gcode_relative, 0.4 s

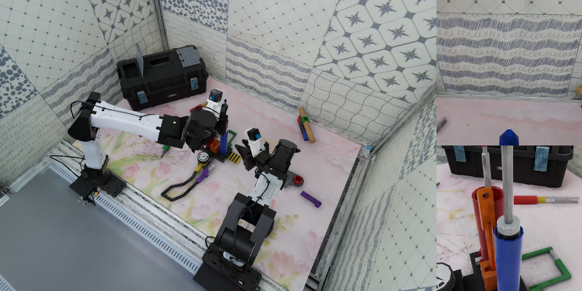R 338 -134 191, 31 91 -27, 95 -33 -3, 26. L 365 -41 309, 98 5 -17, 5 -100 -1, 7. Camera -131 -339 964, 46 30 -84, 54 -84 0

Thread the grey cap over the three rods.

T1 G91 G1 X0.0 Y0.0 Z0.0 A0.0 B0.0 C0.0 S27.1
T2 G91 G1 X-0.1 Y-1.1 Z-13.3 A2.0 B1.1 C-0.4 S0.0
